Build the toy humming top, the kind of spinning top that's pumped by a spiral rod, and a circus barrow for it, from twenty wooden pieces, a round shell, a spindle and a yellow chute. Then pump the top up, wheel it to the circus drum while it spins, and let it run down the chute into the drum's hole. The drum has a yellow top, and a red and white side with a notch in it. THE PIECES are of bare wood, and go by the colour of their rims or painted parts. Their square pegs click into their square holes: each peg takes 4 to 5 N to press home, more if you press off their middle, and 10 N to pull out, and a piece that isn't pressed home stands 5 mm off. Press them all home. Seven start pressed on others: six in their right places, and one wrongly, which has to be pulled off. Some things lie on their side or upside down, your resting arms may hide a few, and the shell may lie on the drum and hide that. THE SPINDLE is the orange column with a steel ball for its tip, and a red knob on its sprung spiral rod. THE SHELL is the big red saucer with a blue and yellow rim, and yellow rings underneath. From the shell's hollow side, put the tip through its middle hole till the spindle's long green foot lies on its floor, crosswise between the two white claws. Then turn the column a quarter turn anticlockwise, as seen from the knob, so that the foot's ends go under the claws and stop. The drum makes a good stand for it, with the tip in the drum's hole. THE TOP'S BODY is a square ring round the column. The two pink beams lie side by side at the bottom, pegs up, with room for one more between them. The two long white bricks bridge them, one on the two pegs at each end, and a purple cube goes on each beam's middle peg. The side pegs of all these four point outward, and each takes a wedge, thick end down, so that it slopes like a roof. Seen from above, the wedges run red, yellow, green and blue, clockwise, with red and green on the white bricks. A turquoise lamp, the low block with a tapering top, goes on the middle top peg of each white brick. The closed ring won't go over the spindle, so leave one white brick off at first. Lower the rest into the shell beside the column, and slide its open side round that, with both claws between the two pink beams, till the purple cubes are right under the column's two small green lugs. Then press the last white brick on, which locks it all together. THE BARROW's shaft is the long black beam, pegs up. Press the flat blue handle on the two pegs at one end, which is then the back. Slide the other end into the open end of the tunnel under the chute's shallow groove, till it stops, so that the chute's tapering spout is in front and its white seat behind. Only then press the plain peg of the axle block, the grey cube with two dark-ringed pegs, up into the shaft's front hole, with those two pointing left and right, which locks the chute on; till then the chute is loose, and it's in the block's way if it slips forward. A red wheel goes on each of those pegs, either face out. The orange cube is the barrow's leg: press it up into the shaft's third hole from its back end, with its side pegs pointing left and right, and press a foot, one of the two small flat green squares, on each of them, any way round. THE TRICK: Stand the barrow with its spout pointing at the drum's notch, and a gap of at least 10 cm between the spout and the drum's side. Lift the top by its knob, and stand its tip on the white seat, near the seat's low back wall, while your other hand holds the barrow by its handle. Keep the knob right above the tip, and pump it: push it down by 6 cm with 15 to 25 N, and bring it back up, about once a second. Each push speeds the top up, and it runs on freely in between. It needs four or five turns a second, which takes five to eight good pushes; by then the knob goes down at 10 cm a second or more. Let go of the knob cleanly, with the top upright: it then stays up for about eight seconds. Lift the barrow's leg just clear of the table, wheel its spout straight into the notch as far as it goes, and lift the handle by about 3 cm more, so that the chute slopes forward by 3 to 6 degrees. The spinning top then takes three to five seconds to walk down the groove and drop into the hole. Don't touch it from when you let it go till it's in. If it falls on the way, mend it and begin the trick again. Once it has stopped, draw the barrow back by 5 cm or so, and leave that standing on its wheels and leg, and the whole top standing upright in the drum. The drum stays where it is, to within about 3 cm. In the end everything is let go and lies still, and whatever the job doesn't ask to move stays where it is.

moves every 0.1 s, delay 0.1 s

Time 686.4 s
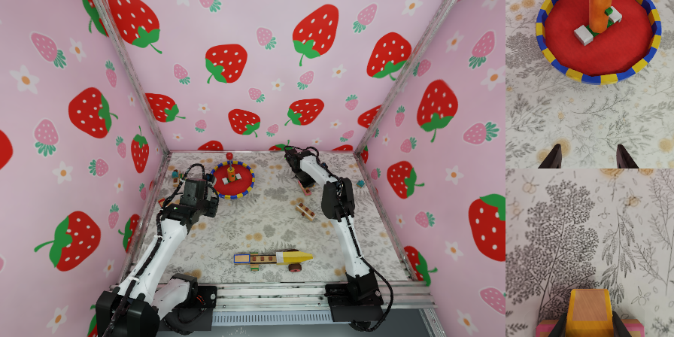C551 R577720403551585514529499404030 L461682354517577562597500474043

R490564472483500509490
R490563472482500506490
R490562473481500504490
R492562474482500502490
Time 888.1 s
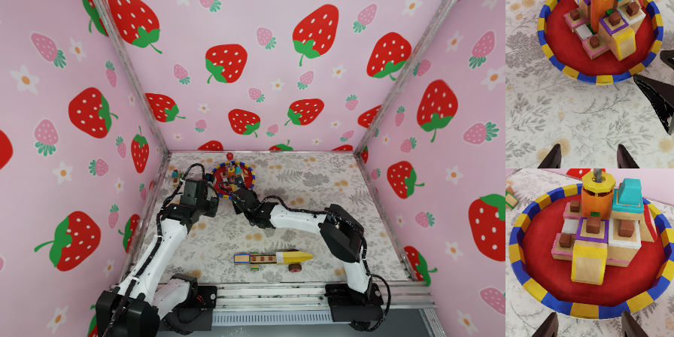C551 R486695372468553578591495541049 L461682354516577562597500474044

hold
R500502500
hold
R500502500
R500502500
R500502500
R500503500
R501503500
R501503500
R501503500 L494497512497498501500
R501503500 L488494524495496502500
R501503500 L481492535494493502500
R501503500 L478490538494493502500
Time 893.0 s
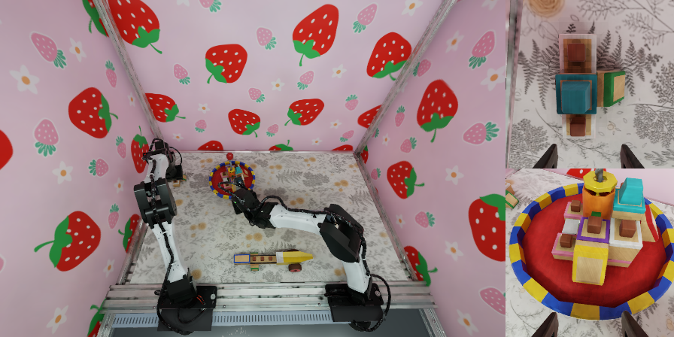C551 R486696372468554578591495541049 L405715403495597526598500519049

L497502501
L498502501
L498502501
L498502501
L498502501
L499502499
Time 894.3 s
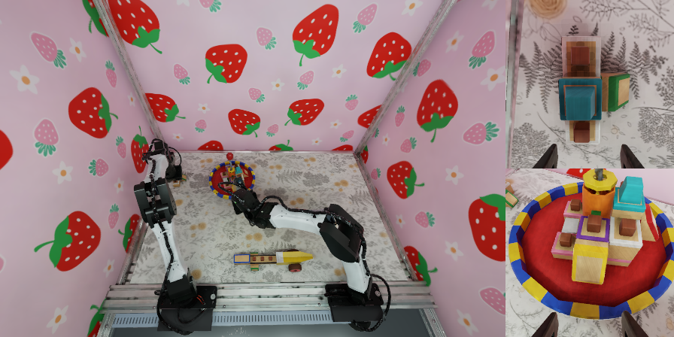C551 R486696372468554578591495541049 L404715404495597526598500518049

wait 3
L497508502
L494513504
L494515504
L494515506
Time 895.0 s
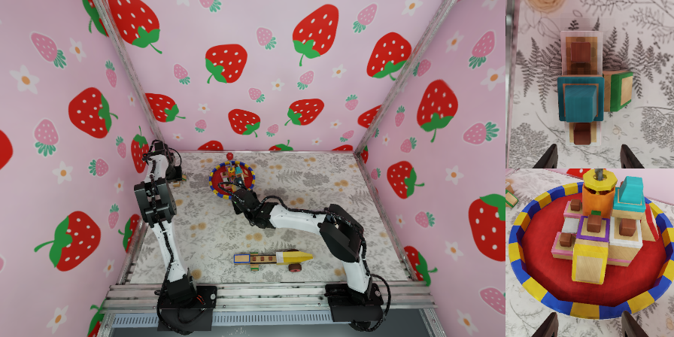C551 R486696372468554578591495541049 L403719403496597523598500519049

L495510509503500501500
L496508510504500501500
L497509510504500501500
L497509508
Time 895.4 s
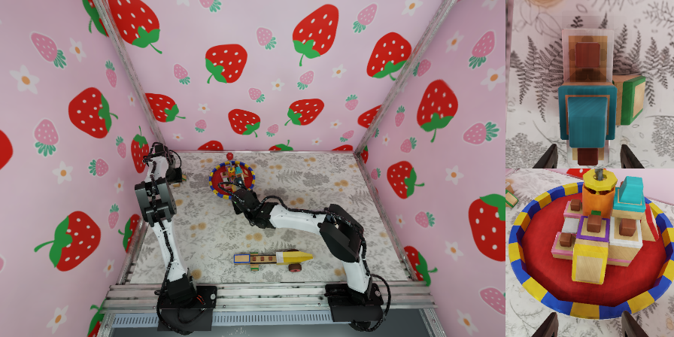C551 R486696372468554578591495541049 L402721404496597524598500519049

L498511506
L498512505
L498513504
L499512503
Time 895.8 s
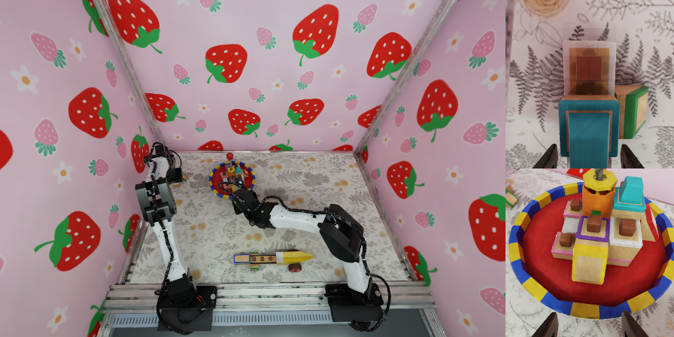C551 R486696372468554578591495541049 L402723406495597525598500519049

L499509502
L499506502
L499505501
L499505501
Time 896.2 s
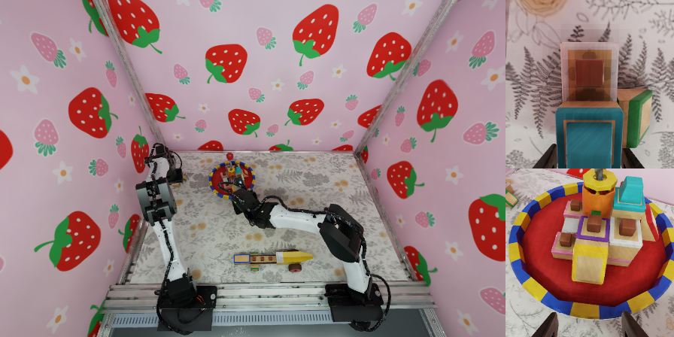C551 R486696372468554578591495541049 L402724406495597526598500519049

L500505500
L500504500
L500502500
hold
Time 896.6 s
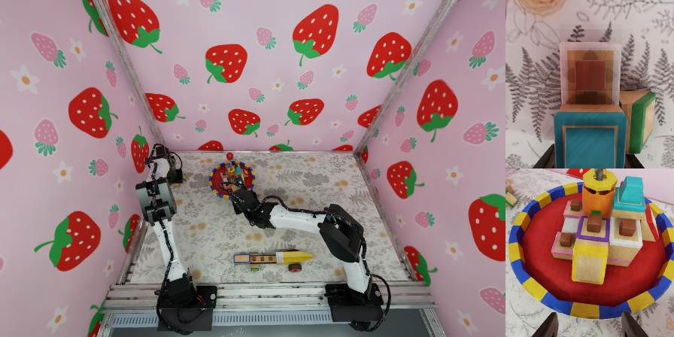C551 R486696372468554578591495541049 L402725406495596526598500519049

hold
L500501499499500500460
L500501499499500500460
L500500499499500500470
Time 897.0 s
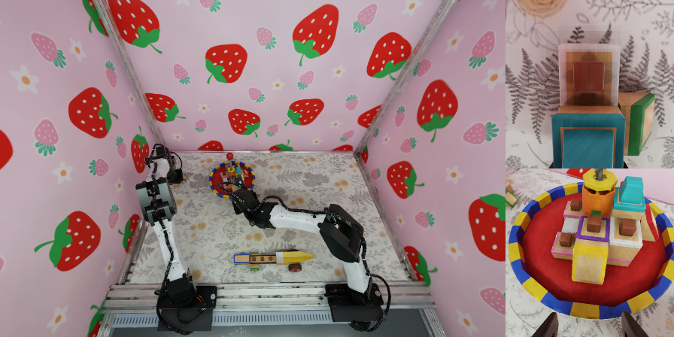C551 R486696372468554578591495541049 L402725406495596526598500519031

L500500499499500500470
L500501499499500500470
L500500499
L501500500
L501493500
L501486499
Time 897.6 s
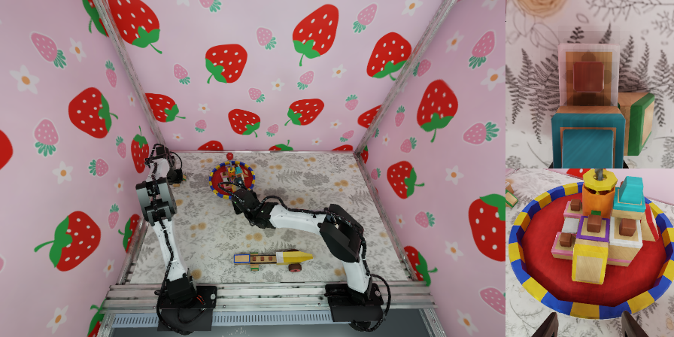C551 R486696372468554578591495541049 L402725406495596526598500519031

L501484492499504500490
L502481486500508500490
L503477475500515501490
L505473464499520501490
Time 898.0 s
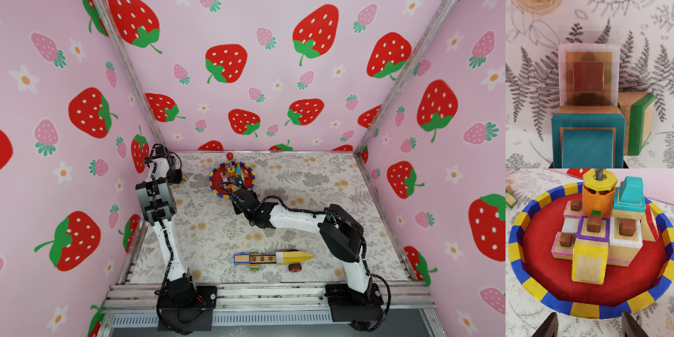C551 R486696372468554578591495541049 L401724405496597525599500515031

L508469457500524501490
L509467459502526501490
L511467461505527501490
L512467465507527501490
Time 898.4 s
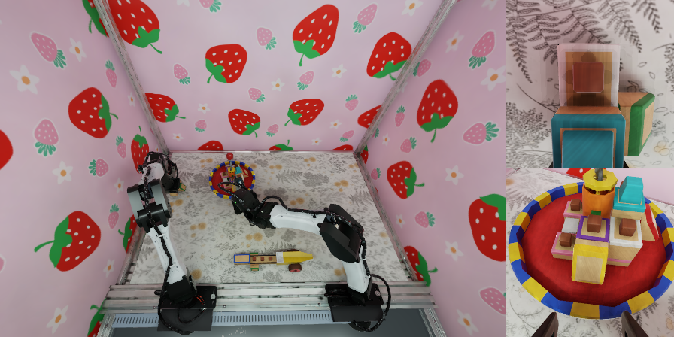C551 R486696372468554578591495541049 L404722387503598517600498492032

L513471466508527501490
L513475470509526501490
L511479479509521501490
L510483485510518501490
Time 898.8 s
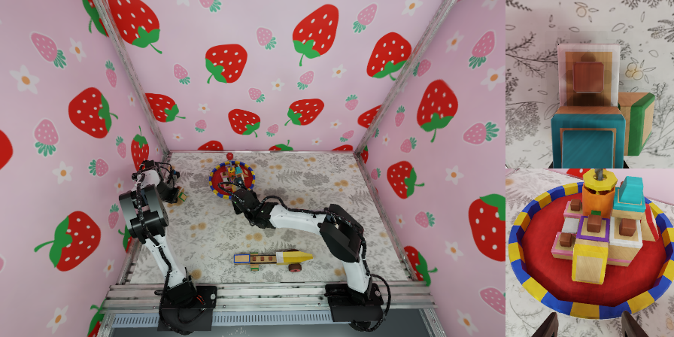C551 R486696372468554578591495541049 L407719374509598516595496469032

L508486490510515501490
L508487490509513501490
L507486493509511501490
L506485497509509501490
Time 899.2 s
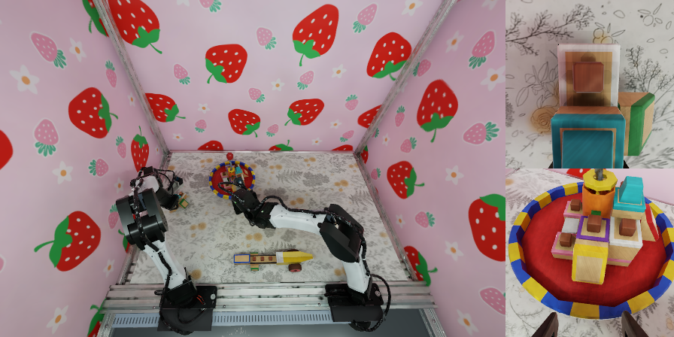C551 R486696372468554578591495541049 L409721368512598516590496458032

L505486499509507500490
L504488501508505500490
L504490500508504500490
L504490500507504501490
